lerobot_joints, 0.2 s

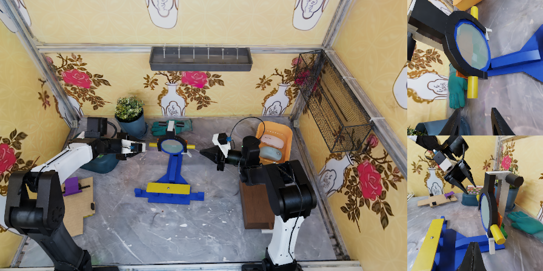R joints 10 110 49 55 -66 -5, 391 -81 180, 25 97 -5, 97 -25 0, 0. L joints -3 102 71 -19 45 90, 432 164 169, 41 -73 -55, -76 5 -64, 36. Camera -133 -62 902, 64 -2 -76, -2 -100 1
{"right_j1.pos": 9.6, "right_j2.pos": 109.6, "right_j3.pos": 48.8, "right_j4.pos": 54.8, "right_j5.pos": -65.8, "right_j6.pos": -4.9, "right_grip.pos": 0, "left_j1.pos": -3.4, "left_j2.pos": 102.2, "left_j3.pos": 71.1, "left_j4.pos": -19.1, "left_j5.pos": 44.7, "left_j6.pos": 90.5, "left_grip.pos": 39}

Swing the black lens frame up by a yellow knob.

{"right_j1.pos": 9.6, "right_j2.pos": 109.5, "right_j3.pos": 48.8, "right_j4.pos": 54.8, "right_j5.pos": -65.8, "right_j6.pos": -4.9, "right_grip.pos": 0, "left_j1.pos": -5.4, "left_j2.pos": 106.8, "left_j3.pos": 74.2, "left_j4.pos": -17.2, "left_j5.pos": 44.1, "left_j6.pos": 89.3, "left_grip.pos": 39}
